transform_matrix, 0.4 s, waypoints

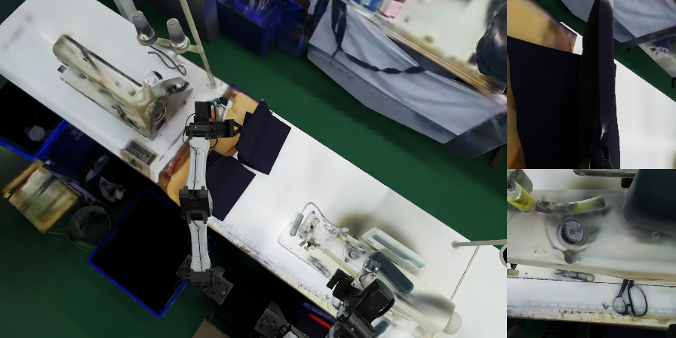R 276 -215 301, 44 3 -90, 4 -100 -2, 95. L 547 378 128, 63 -48 -61, 16 -69 70, 9. Camera 172 77 1389, 21 13 -97, 55 -84 0
right matrix: 0.895 0.035 0.445 0.276 0.023 -0.999 0.033 -0.215 0.445 -0.020 -0.895 0.301; gripper: 0.095
left matrix: 0.759 0.155 0.632 0.547 0.540 -0.692 -0.479 0.378 0.363 0.705 -0.609 0.128; gripper: 0.009

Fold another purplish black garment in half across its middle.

right matrix: 0.895 0.035 0.445 0.276 0.023 -0.999 0.033 -0.215 0.446 -0.020 -0.895 0.301
left matrix: 0.754 0.098 0.649 0.548 0.490 -0.743 -0.457 0.404 0.438 0.662 -0.608 0.095; gripper: 0.000
